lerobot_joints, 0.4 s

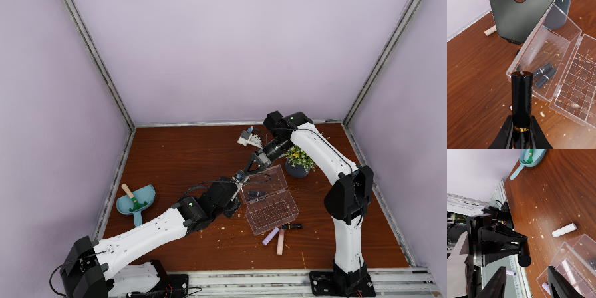R joints 28 119 120 -88 -57 -25, 304 -3 223, -35 76 -54, 61 -26 -75, 44. L joints -53 71 51 -24 -15 0, 251 47 169, 64 -40 -66, -65 -74 -18, 18. Camera -115 67 868, 63 1 -78, -1 -100 -2
{"right_j1.pos": 27.9, "right_j2.pos": 119.2, "right_j3.pos": 119.8, "right_j4.pos": -87.9, "right_j5.pos": -57.1, "right_j6.pos": -24.5, "right_grip.pos": 49, "left_j1.pos": -52.6, "left_j2.pos": 71.0, "left_j3.pos": 51.3, "left_j4.pos": -23.5, "left_j5.pos": -15.2, "left_j6.pos": -0.5, "left_grip.pos": 20}

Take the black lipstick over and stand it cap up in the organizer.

{"right_j1.pos": 30.1, "right_j2.pos": 114.9, "right_j3.pos": 109.8, "right_j4.pos": -78.7, "right_j5.pos": -56.8, "right_j6.pos": -20.1, "right_grip.pos": 48, "left_j1.pos": -52.6, "left_j2.pos": 71.0, "left_j3.pos": 51.3, "left_j4.pos": -23.5, "left_j5.pos": -15.2, "left_j6.pos": -0.5, "left_grip.pos": 0}
